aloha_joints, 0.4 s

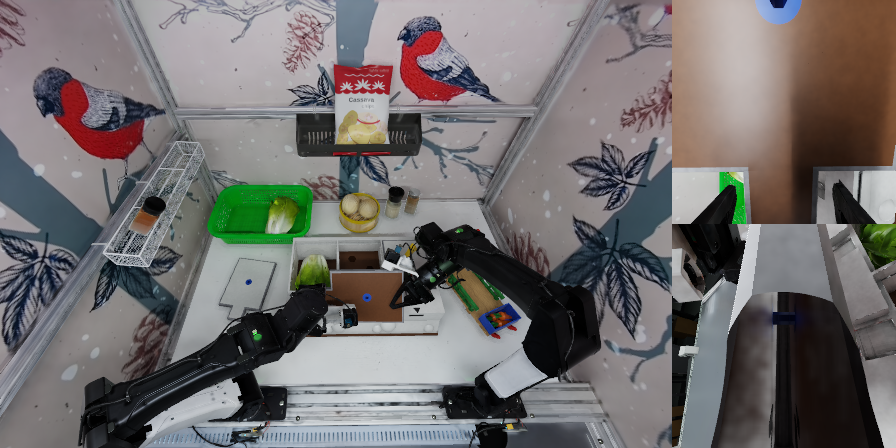R joints 23 92 75 -76 -56 -45, 193 -73 205, -37 74 -56, 76 -10 -64, 16. L joints -58 50 42 -33 -25 51, 204 111 207, 72 -35 -60, -65 -3 -76, 65. Camera -113 78 878, 65 -1 -76, -1 -100 0
[-1.021, 0.877, 0.735, -0.579, -0.437, 0.882, 0.70, 0.401, 1.610, 1.302, -1.335, -0.969, -0.786, 0.17]

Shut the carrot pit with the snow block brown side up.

[-1.017, 0.879, 0.735, -0.575, -0.435, 0.887, 0.04, 0.401, 1.610, 1.302, -1.335, -0.968, -0.786, 0.00]
